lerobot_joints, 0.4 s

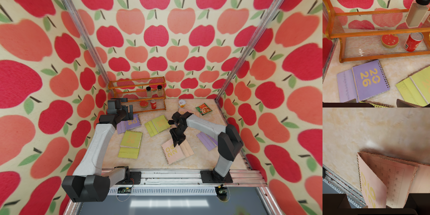R joints 38 107 81 -65 -28 15, 181 -49 90, -29 36 -89, 32 -84 -44, 31. L joints 1 73 72 -40 -1 -1, 343 309 226, 76 2 -65, 3 -100 0, 73. Camera -58 62 799, 65 0 -76, -1 -100 -1
{"right_j1.pos": 38.2, "right_j2.pos": 107.2, "right_j3.pos": 81.3, "right_j4.pos": -64.7, "right_j5.pos": -27.7, "right_j6.pos": 14.9, "right_grip.pos": 42, "left_j1.pos": 0.8, "left_j2.pos": 72.7, "left_j3.pos": 71.8, "left_j4.pos": -39.9, "left_j5.pos": -0.8, "left_j6.pos": -0.7, "left_grip.pos": 99}

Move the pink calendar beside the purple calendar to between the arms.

{"right_j1.pos": 38.3, "right_j2.pos": 118.2, "right_j3.pos": 90.7, "right_j4.pos": -75.0, "right_j5.pos": -39.9, "right_j6.pos": 6.9, "right_grip.pos": 0, "left_j1.pos": 0.8, "left_j2.pos": 72.7, "left_j3.pos": 71.8, "left_j4.pos": -39.9, "left_j5.pos": -0.8, "left_j6.pos": -0.7, "left_grip.pos": 99}
